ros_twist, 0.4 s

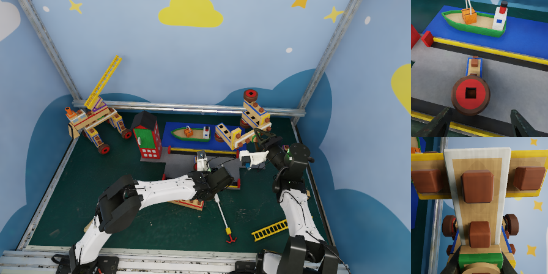R 394 -263 296, 86 51 -3, -1 7 100, 31. L 352 -80 86, 78 8 -61, 17 -98 9, 69. Camera -115 -76 901, 62 -1 -78, 3 -100 3

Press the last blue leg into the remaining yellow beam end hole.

right_twist: {linear: {x: 0.000, y: 0.001, z: -0.001}, angular: {x: -0.01, y: 0.00, z: 0.00}}
right_gripper: {position: 0.000}
left_twist: {linear: {x: 0.008, y: 0.001, z: -0.031}, angular: {x: 0.01, y: 0.01, z: -0.01}}
left_gripper: {position: 0.070}
